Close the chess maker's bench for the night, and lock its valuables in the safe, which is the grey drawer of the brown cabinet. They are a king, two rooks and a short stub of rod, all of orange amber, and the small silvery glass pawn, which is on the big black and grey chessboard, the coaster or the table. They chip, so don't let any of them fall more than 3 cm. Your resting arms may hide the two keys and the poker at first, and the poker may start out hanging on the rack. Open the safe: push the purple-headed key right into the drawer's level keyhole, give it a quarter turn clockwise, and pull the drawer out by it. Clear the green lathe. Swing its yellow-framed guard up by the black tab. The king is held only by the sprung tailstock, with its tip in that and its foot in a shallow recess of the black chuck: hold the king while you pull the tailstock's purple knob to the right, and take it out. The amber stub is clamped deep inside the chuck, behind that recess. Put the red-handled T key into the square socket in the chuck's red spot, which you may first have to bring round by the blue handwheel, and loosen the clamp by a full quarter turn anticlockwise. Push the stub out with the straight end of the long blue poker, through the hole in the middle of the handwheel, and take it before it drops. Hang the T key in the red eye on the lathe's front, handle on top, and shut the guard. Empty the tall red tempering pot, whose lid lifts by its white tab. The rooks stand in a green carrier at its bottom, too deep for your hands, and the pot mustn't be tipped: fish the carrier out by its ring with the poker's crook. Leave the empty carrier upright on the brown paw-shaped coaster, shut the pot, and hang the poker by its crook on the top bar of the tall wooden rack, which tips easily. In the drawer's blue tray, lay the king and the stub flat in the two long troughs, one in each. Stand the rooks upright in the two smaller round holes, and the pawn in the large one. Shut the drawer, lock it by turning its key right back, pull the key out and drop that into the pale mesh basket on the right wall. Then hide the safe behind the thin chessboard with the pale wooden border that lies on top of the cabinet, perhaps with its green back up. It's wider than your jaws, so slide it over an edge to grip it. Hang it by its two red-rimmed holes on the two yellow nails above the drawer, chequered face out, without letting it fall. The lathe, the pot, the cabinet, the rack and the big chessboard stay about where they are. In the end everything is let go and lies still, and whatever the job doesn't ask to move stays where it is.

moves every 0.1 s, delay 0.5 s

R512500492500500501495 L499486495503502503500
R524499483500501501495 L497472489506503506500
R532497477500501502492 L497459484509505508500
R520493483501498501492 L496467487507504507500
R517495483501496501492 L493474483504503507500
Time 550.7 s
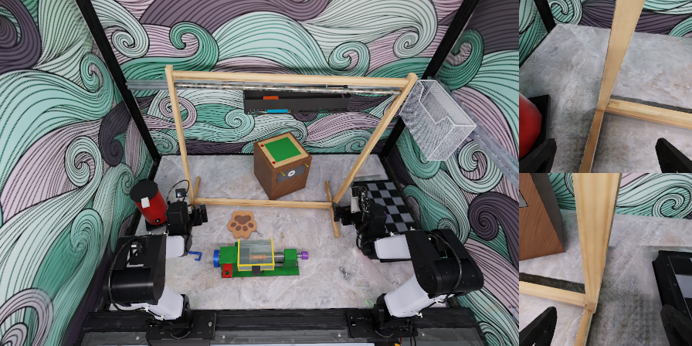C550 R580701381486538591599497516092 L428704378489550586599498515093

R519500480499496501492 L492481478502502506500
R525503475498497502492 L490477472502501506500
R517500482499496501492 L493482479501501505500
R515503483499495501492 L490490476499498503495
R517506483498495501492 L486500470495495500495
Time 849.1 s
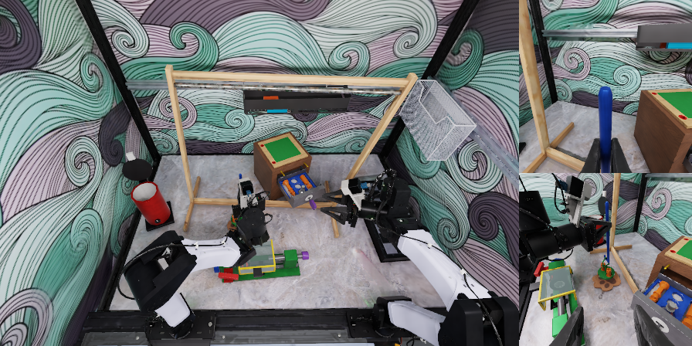C550 R543656350405515528528499596043 L481659371469497595595500531009

L501510500
L501506500
L501503500
hold
hold
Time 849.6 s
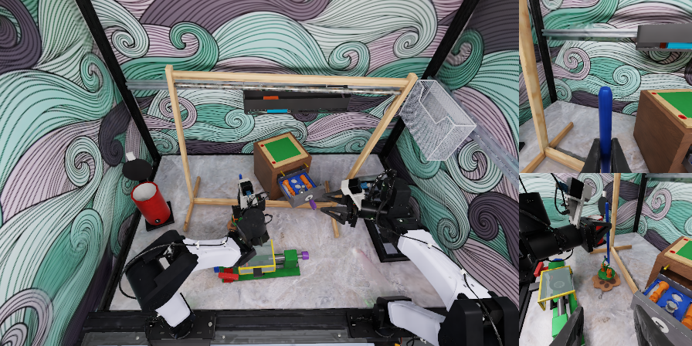C550 R543656350405515528528499596043 L481660371470497595595500530009

L500505499
L500509499
L500511499
L499510500
L499508500500499498493
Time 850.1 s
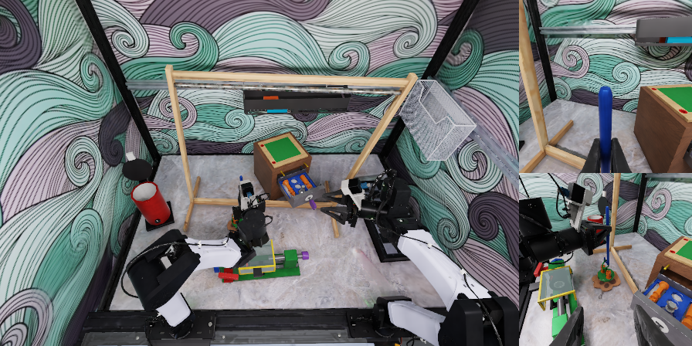C550 R543656350405515528528499596043 L481661371470497595595501530009

L499507500
L499508499
L499511499
L499513499
L499511499
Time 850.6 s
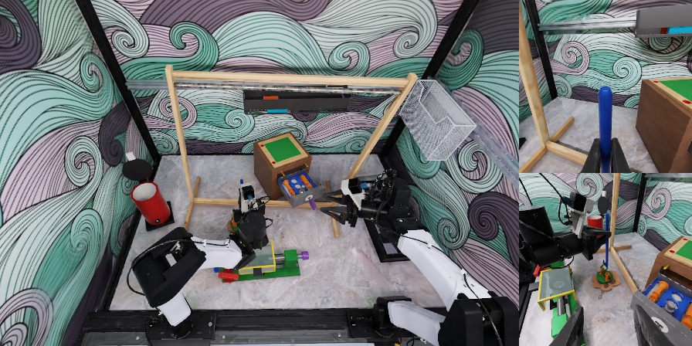C550 R543656350405515528528499596043 L481666371470498595595503530009

L499506499
L499502499
hold
hold
L504501500
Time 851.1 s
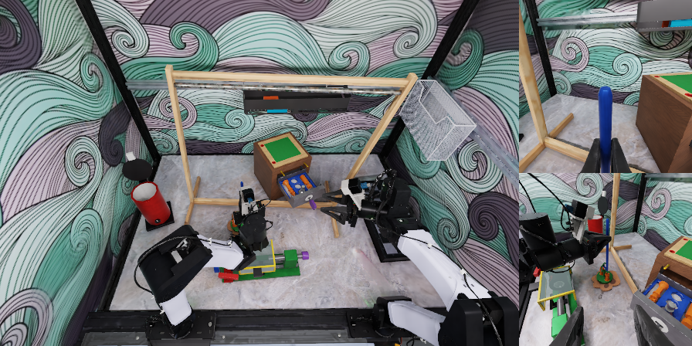C550 R543656350405516528528499596043 L481670371470499595595503530009

L508502502
L513501503
L515497505
L515494505
L514494505
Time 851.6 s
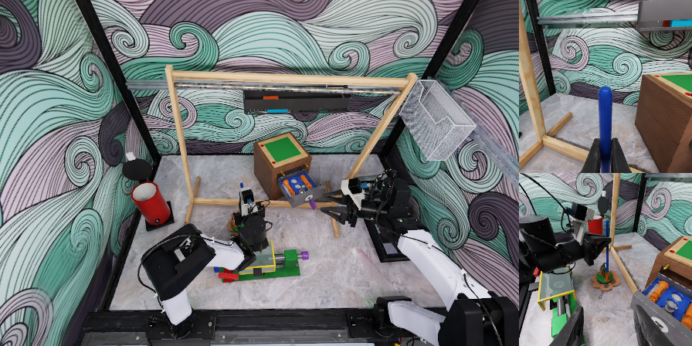C550 R543656350405516528528499596043 L481671371470498595595501530009

L509496503
L505497502
L501498501
L500498501
L501487502
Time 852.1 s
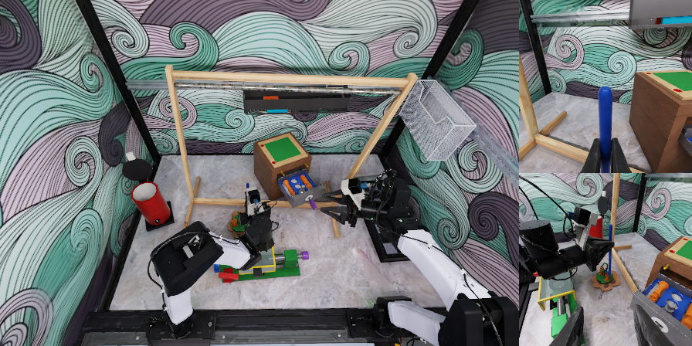C550 R543656350405516528528499596043 L486672372471499596596501529009

L502475502
L502465501
L500457499
L499455499
L499458499
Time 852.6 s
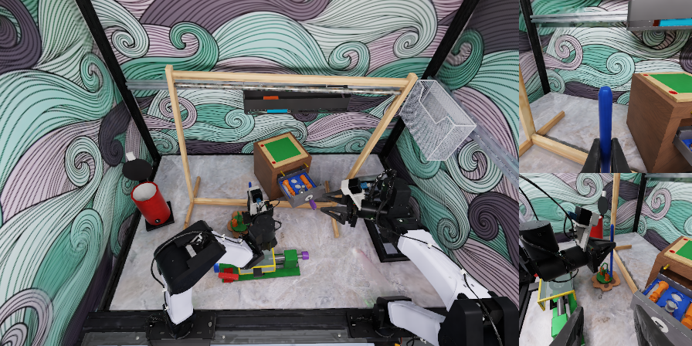C550 R543656350405516528528499596043 L488671372471498596596500529009

L499472499
L499484499
L498493498
L498494499
L498492498
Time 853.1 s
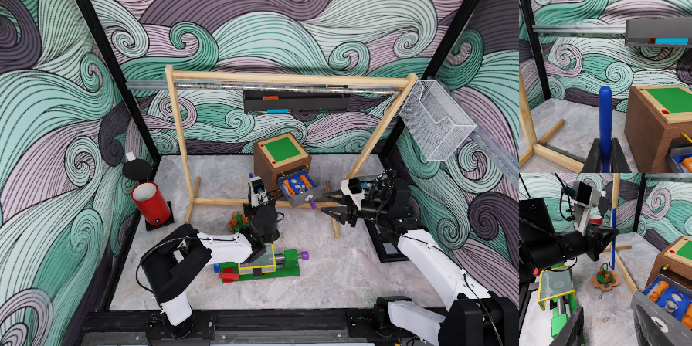C550 R543656350405516528528499596043 L489659373470498595596499530009

L498491498
L498491498
L499491499
L499494500
hold
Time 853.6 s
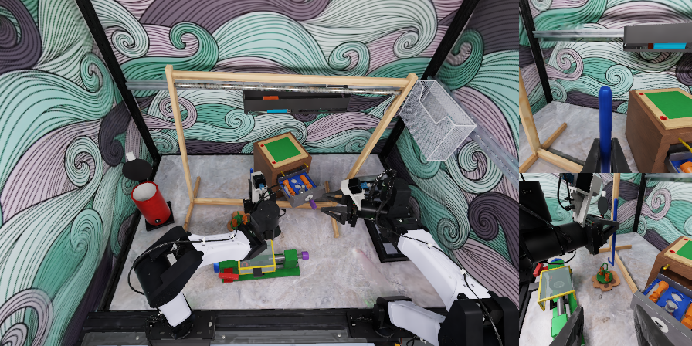C550 R543656350405516528528499596043 L489656373470499596595502530009

hold
hold
R506501486502500499500 L502500485494504500493
R512501472504500499500 L504499470489507499493
R514500468505500499500 L504498466488508498493
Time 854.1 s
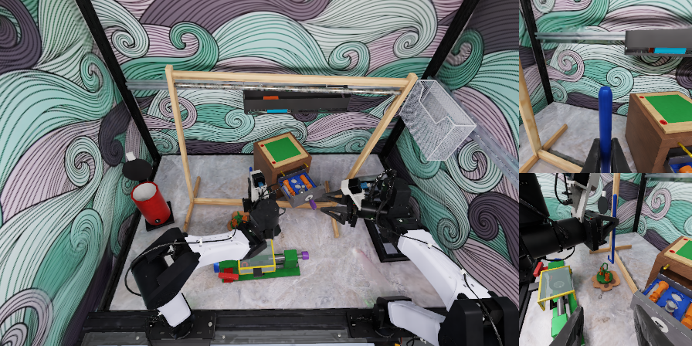C550 R543656350405516528528499596043 L489654373470499595595501530009

R506496465511497497500 L503502463485508498493
R496497465514494495500 L502513463482508501493
R493499469513493495500 L502519466481508503493
R490498469514493493500 L501519462480509503493
R490499470515493492500 L499518460480509503493
R491500474514494493500 L498516463482507503493
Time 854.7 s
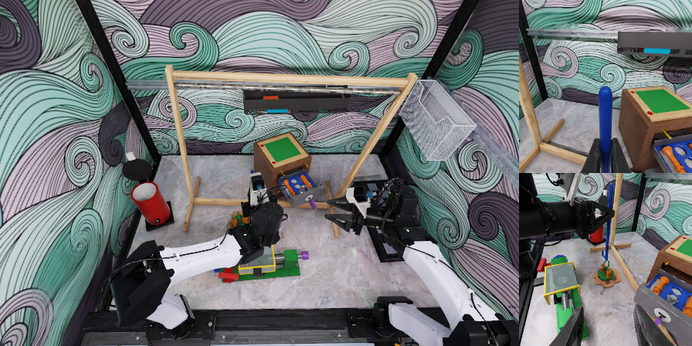C550 R546656344406516531530494595043 L491649364478505597598498522009

R491498474516495492500 L496515461482507503493
R491498474517495492500 L495514459481507503493
R492498476515496492500 L495512462483507502493
R492498477516496492500 L494509460482507502493
R491498477517497491500 L493509459482507502493
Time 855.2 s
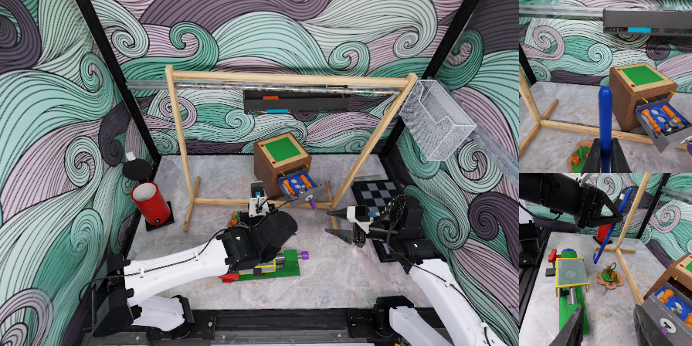C550 R543654332405517525521475594043 L494648350492524597600499508009

R492496479516497492500 L494508463484506502493
R493493478518497492500 L495509461483507502493
R493491478520498491500 L494508459482507503493
R494490480518498493500 L495506465484506502493
R493489478520498492500 L496508465484508502493
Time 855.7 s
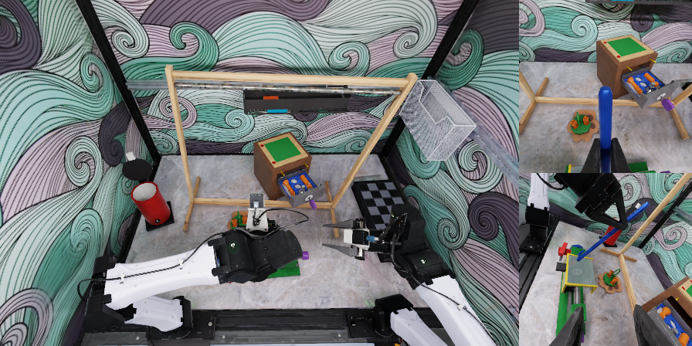C550 R538653320404521520508452588043 L496648333507545589600496494009

R492490477522499491500 L497511463482509503493
R490488471525497490500 L499510461481513502493
R491486473527499491500 L501508461480514500493
R493487479528501491500 L501510466480515499493
R493488482528503491500 L503510468480517499493
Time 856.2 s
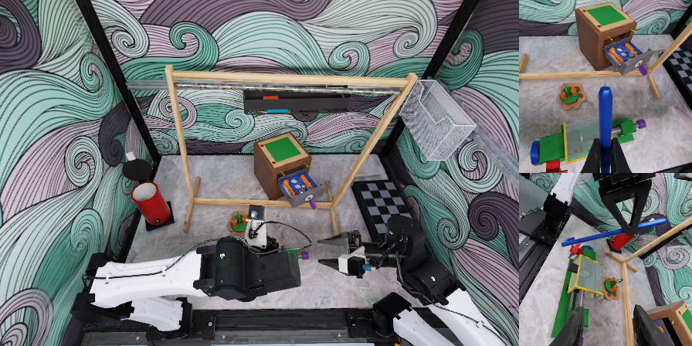C550 R533652310405526516496435576043 L498647318521561577598490481009

R493487486529504492500 L506511470481519499493
R491487488529505492500 L508512470482520498493
R490488491529506492500 L511513472482521498493
R490486491529506493500 L512515473482521498493
R490485490529505494500 L513515473482522497493
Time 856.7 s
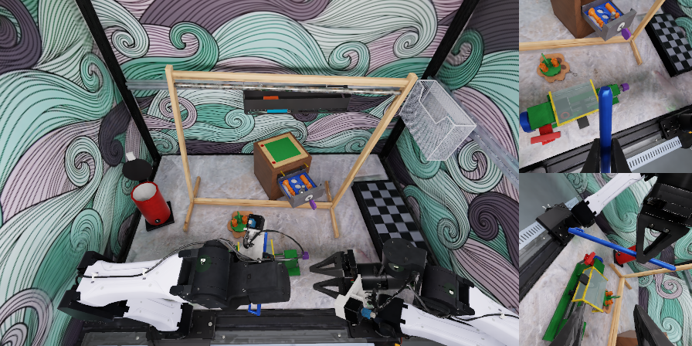C550 R527650292406532507476419554043 L499648305535574558593480469009

R489485489528504495500 L514514471482522496493
R485492493527504498500 L514512471483522495493
R483497497524504501500 L514509473484521495493
R485498502519504504500 L512508478487518496493
R484496505512503506500 L510507485491512497493
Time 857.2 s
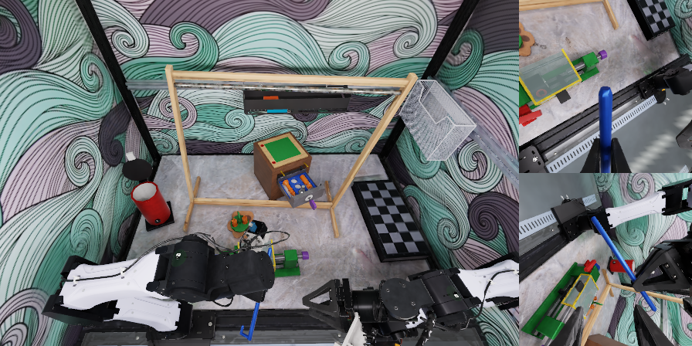C550 R521648278409541509461410522043 L500649295550581530582466455009

R484496508507503506500 L508506491495508499493
R484494509504503506500 L507505495497504499493
R486493508502502506500 L506505499
R488493506501501506500 L505505500
R489493504500500505500 L505506501
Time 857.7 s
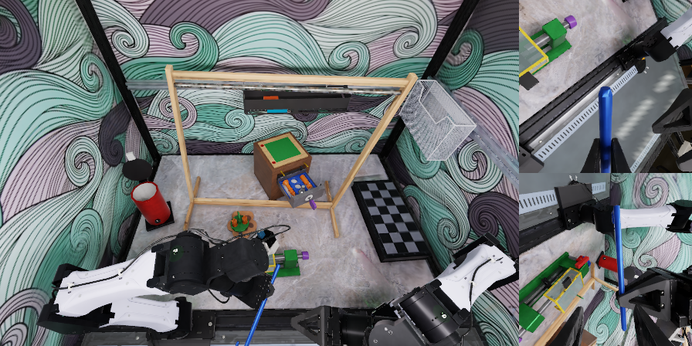C550 R514652272412543520455411493043 L503652287558581501568451446009

R489495503500500504500 L504505501
R489496502500500504500 L503504501
R490497502500499504500 L502503501
R493495501500499504500 L501503501
R495493501500499504500
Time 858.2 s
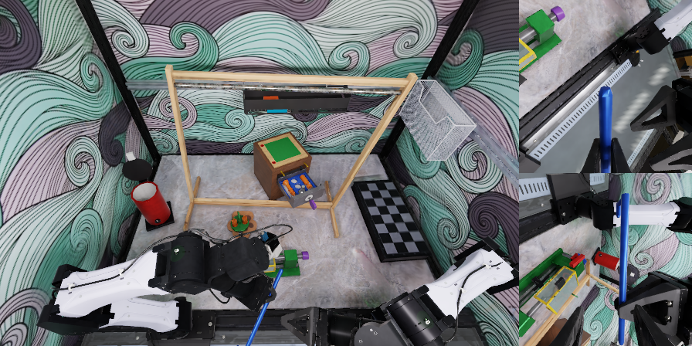C550 R510653274412540524456410490043 L504653285559581497566450445009

R497492500500499503500
R497493501
R498493501
R498493501
R498493501
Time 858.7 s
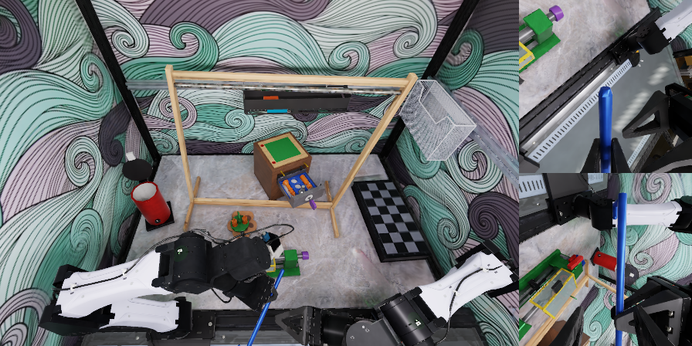C550 R507654274411539524457410490043 L505653285559581497566449444009

R498494501
R499495501
R499496500
R500497500
R500497500
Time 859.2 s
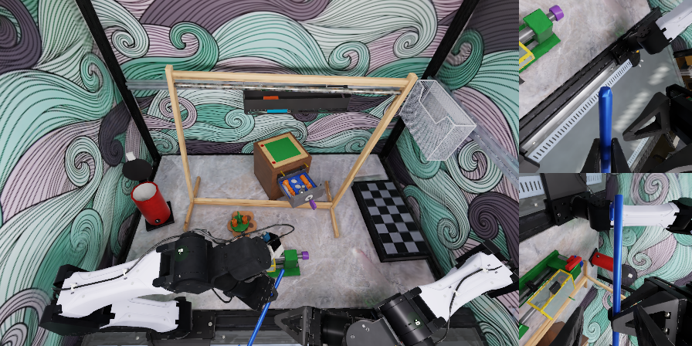C550 R507654274411539523458410489043 L505653285559581497566449444009

R500497500
R500497500
R500497500
R500498500
hold
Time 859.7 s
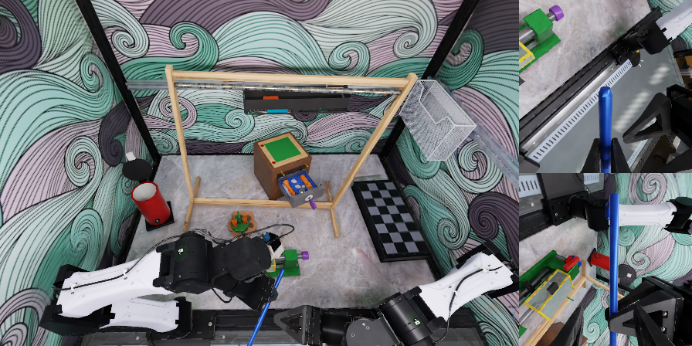C550 R507653274410538523459409489043 L505653286559581497566449444009

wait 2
R495501502
R489502503499500501500
R484503504
R481505502
R487503500
R488502499
R488501500500498502500
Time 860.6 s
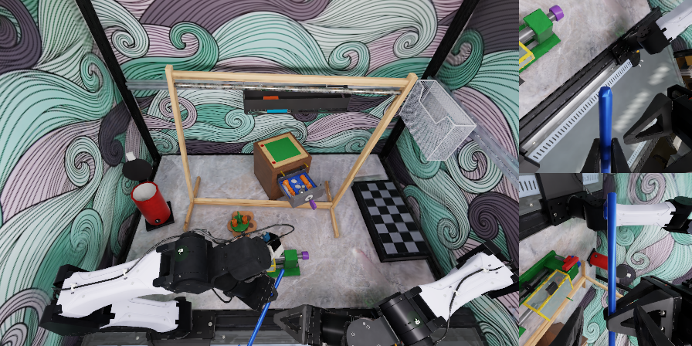C550 R506653275410538523459409490043 L505653286559581497566449444009

R487503501
R491503500
R492503499
R492504499
R490505501
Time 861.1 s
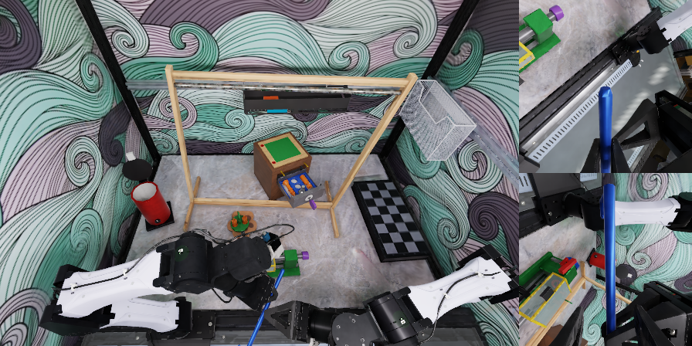C550 R501654276410537524460409491043 L505653286559581497566449444009

R490505501500498500500
R492503500
R495501499
R497501500
R498502500
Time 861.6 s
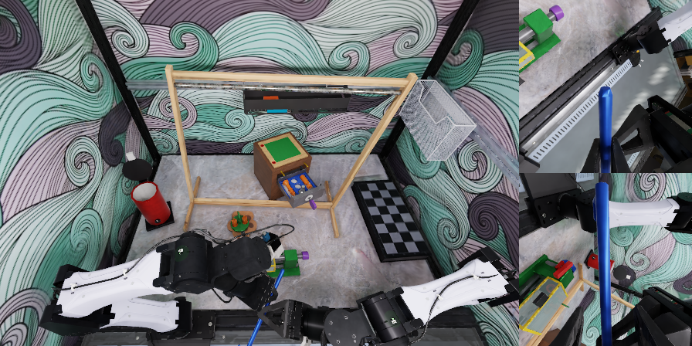C550 R498654277410536524461409491043 L504653286559581497566449444009

R498502501
R499503501
R499503501
R500503501500501500460
R500503501500501500460
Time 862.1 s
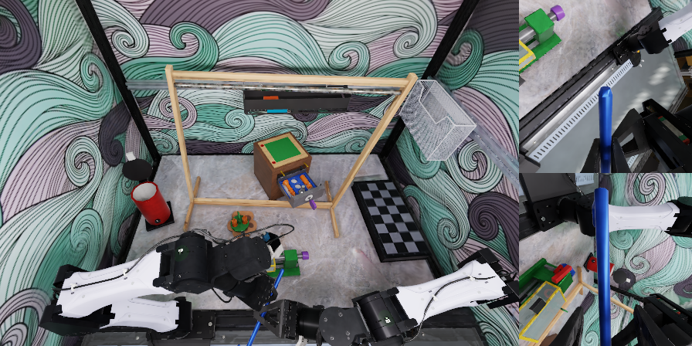C550 R496655277409536521461408490043 L504654286559581497566450445009

R501503501500501500479
R500498501500501501492
R500498501500501501492
R500498501500501501492
R500498501
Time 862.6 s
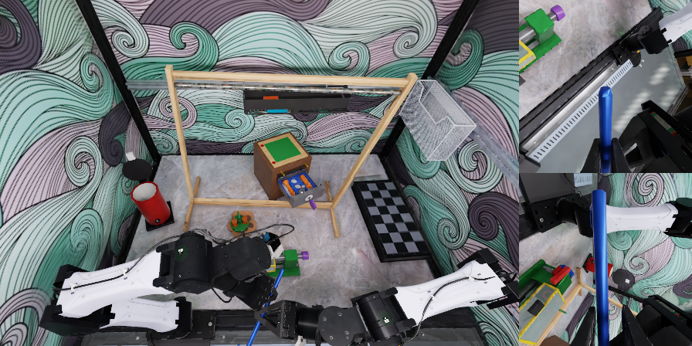C550 R495655277409536521461408490015 L504654286559581497566450445009

R500498501
R500498501
R500498502
R500498502
R500498502
R500498501
R500498501
R500498502
R500498502
R500498501
R500498501
R500498501
R500498501 L501499500500500500527
L501499500500500500527
L500499500500500500520
L500498497
L499497496
L499497496
L499498496
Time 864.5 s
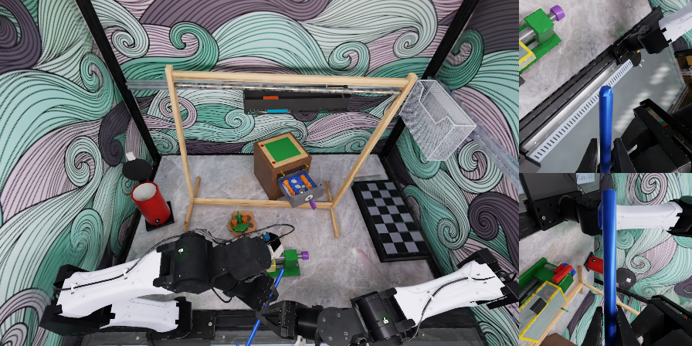C550 R495656277409536522461408490009 L504654286558581498567450445024

R500502500 L499498496
L499498497
L499498497
L500498497
L500498497
L491486498
L482474499
L480473500
R501501499 L472481511502499504500
R501501497 L465490522504498509500
R501501495 L468497526505497510500
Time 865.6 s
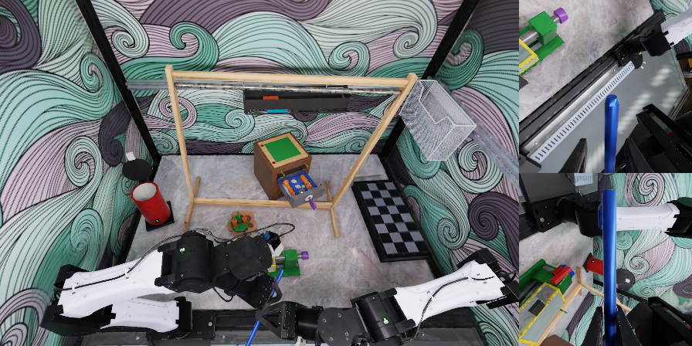C550 R495655277409536521462408490009 L504653286559581498567450445034

R501496503499501504491 L477503533508494509500
R502490511498504509491 L486510540510491509500
R502484517497506513491 L492511551512487508500
R502487514498505511491 L495509542511490506500
R501486514497505512491 L493506544513489505500
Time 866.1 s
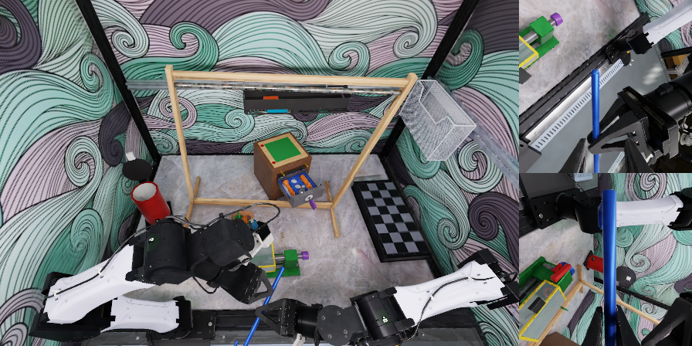C550 R495655278410536523461408491009 L498641287562578495564446446034

R501486515497506514491 L491504549515487504500
R501485519497507516491 L489504559516484505500
R501487515497506513491 L491505549513487506500
R501483514497505514491 L488507548513487507506
R502481515497506515491 L484506550513486507506
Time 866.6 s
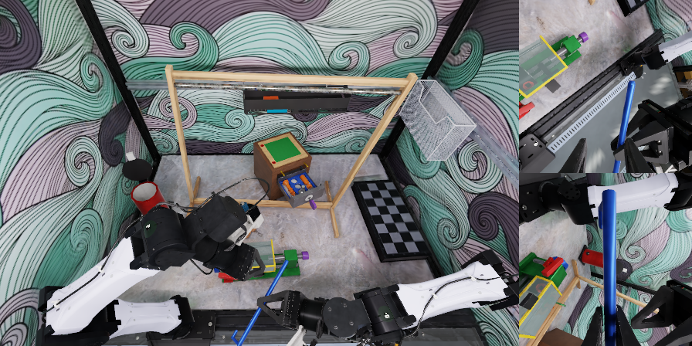C550 R496651283408527528470405495009 L495641299559580505571451449034

R503481519497507517491 L479505557515483508500
R502485514497505514491 L481506548512486508500
R502484514497505514491 L479508547512487509500
R502482515497505515491 L475508548512486510500
R503481519497507517491 L469507553512483511500
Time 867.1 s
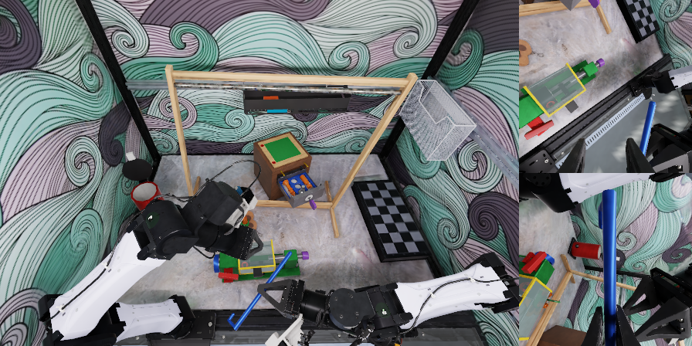C550 R496647290408515535484401500009 L493640313557579523578456455039

R502487514497505513491 L474507544510486510500
R502487513497505514491 L471507543510486510500
R501487515497505514491 L467506543510486511500
R502488518497506515491 L462506546510484512500
R501490514498505512491 L467506539509486511500
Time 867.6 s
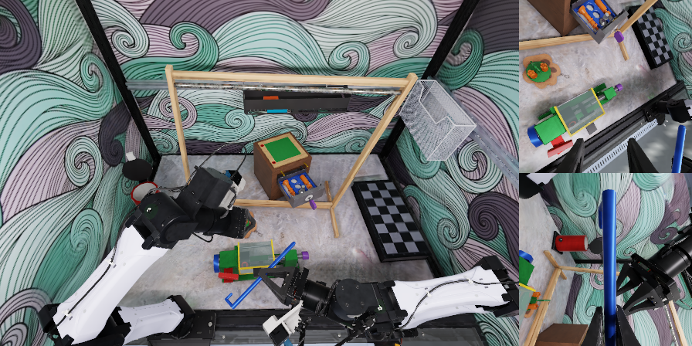C550 R497641296410503543498400503009 L487640326552577538584462462039

R502490511498504512491 L468507534508487511500
R502491509498503511491 L469506530507488511500
R502493509498503510491 L468506528506488511500
R501496508498503508491 L471506525505489510500
R500498506499502506491 L473507522504490510500
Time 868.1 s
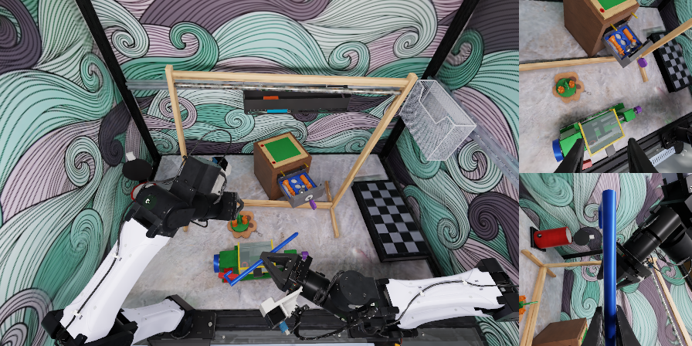C550 R498636303414491551514401506009 L479639339542575551591469472039

R500499505499502505491 L476507520503491509500
R501499504499501505491 L477508518503491509500
R500499503499501505491 L477508518503491509500
R500499503500501504491 L477508517503491509500
R500500503500501504491 L476507517502491509500
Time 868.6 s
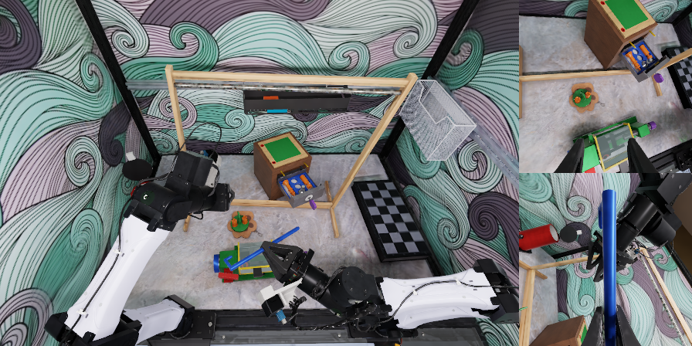C550 R498632307419483556525404507009 L473639346534573559594474478039

R500501502 L478508515502492508500
L481508513501493508500
R499503499 L483507511501494508500
R499504499 L484507510501494508500
R498505499 L484507510501494507500
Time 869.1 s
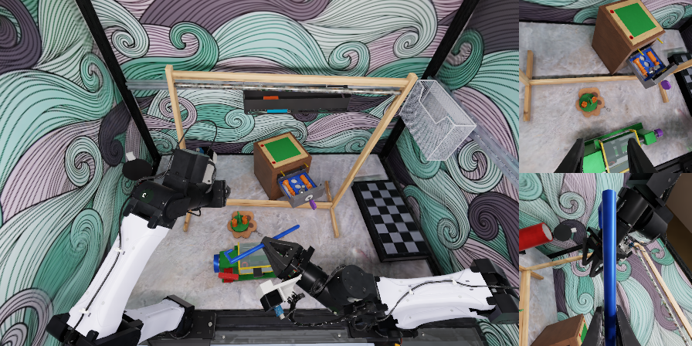C550 R499630309421480558530405508009 L470639349530572562595476481039

R498505499 L484507510501493507500
R499504499 L486507508501494506500
R500502499 L490506506500496505500
L493503504500497503500
L497500502
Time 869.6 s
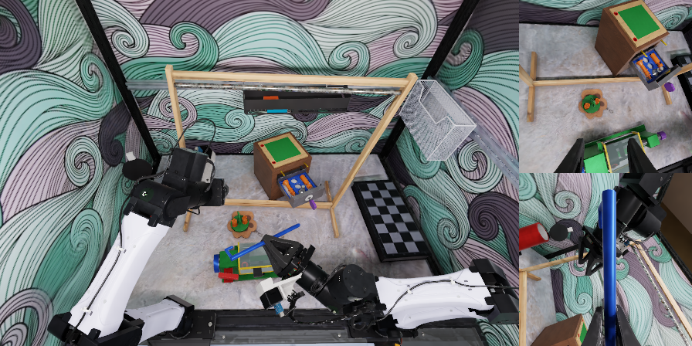C550 R499629310422478559533406507009 L468639350529573563596477482039

hold
hold
L501499499
L501499499
L501499499
